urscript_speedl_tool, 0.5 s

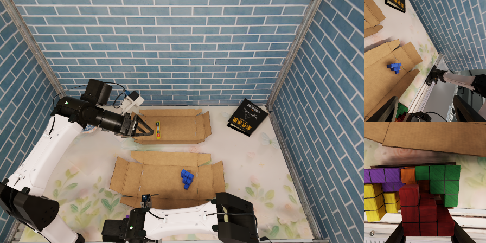R -116 818 178, -3 97 23, 100 2 7, 53. L -115 555 414, 86 51 2, 45 -75 -48, 73. Camera 895, 0 77 64, 100 0 0

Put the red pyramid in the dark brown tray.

speedl(in_tool([0.002, 0.001, -0.001, -0.01, 0.00, 0.00]), a=5) # right
rq_move(122) # right
speedl(in_tool([0.000, 0.000, 0.000, 0.00, 0.00, 0.00]), a=5) # left
rq_move(49) # left
